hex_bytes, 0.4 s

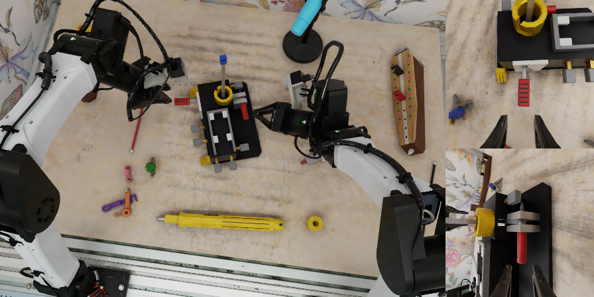R 87 706 270, -79 49 37, 56 82 11, 22. L -137 663 305, 54 84 7, 13 -1 -99, 29. Camera 764, -1 97 25, 100 1 0

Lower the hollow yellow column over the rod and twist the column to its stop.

7F07FE8008067EC811C427F97FD802800800800AF3
